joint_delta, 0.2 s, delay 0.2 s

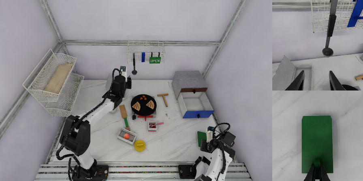R joints -45 39 21 -49 -13 -29, 141 -387 46, 42 -10 -90, -24 -97 0, 9. L joints -26 97 75 10 -17 -4, 499 112 295, 97 -15 -21, -15 -99 1, 40. Camera -126 54 890, 65 -1 -76, 0 -100 1

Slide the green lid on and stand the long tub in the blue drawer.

R529421505417462435492 L536455407546624541460
